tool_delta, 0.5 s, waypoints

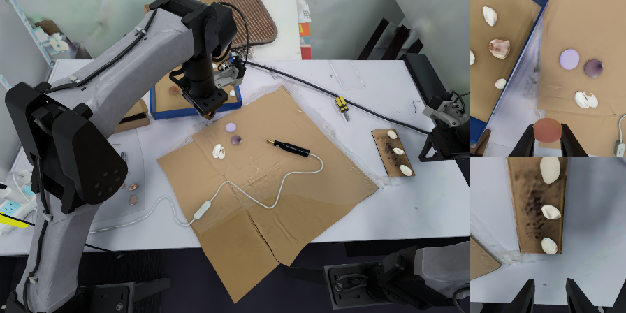R 485 474 232, 0 100 0, 100 0 7, 34. L -55 463 342, 3 100 6, 65 2 -76, 27. Camera 564, 3 90 43, 100 -3 0

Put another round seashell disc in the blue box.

R501496501500500499499 L510389503511522476497
